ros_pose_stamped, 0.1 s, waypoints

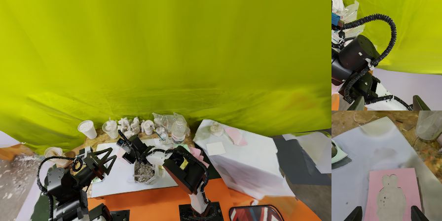R 314 158 70, 33 69 -65, 89 -46 -3, 55. L 205 155 302, 72 -70 -5, 10 3 99, 56. Camera -55 -58 862, 65 -4 -76, -7 -100 -1
right_pose: {position: {x: 0.3139, y: 0.1581, z: 0.0697}, orientation: {x: -0.779, y: -0.468, z: -0.349, w: 0.231}}
right_gripper: {position: 0.0547}
left_pose: {position: {x: 0.2053, y: 0.1547, z: 0.3021}, orientation: {x: 0.654, y: 0.311, z: 0.239, w: 0.647}}
left_gripper: {position: 0.0562}

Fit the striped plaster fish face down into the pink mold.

right_pose: {position: {x: 0.3185, y: 0.1528, z: 0.1147}, orientation: {x: -0.768, y: -0.461, z: -0.379, w: 0.232}}
right_gripper: {position: 0.0554}
left_pose: {position: {x: 0.2053, y: 0.1547, z: 0.3081}, orientation: {x: 0.650, y: 0.327, z: 0.226, w: 0.648}}
left_gripper: {position: 0.0561}
